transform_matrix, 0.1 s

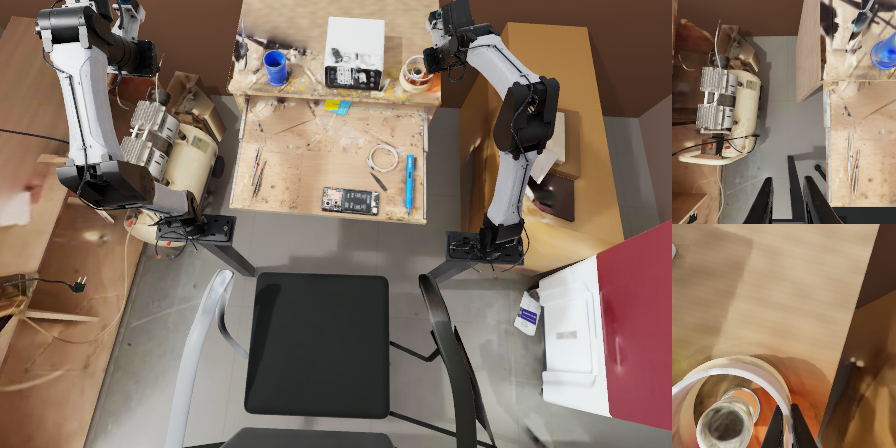R 506 -231 127, 48 15 -87, 33 -94 2, 7. L 277 445 318, 47 1 -88, 0 -100 -1, 23. Camera -267 4 985, 30 1 -95, 7 -100 1
right matrix: 0.813 0.335 0.477 0.506 0.301 -0.942 0.148 -0.231 0.499 0.024 -0.866 0.127; gripper: 0.007
left matrix: 0.883 0.004 0.470 0.277 0.000 -1.000 0.009 0.445 0.470 -0.008 -0.883 0.318; gripper: 0.023

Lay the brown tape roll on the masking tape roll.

right matrix: 0.793 0.336 0.509 0.504 0.295 -0.942 0.162 -0.231 0.533 0.022 -0.846 0.153; gripper: 0.000
left matrix: 0.883 0.005 0.469 0.277 0.000 -1.000 0.011 0.445 0.469 -0.010 -0.883 0.318; gripper: 0.024
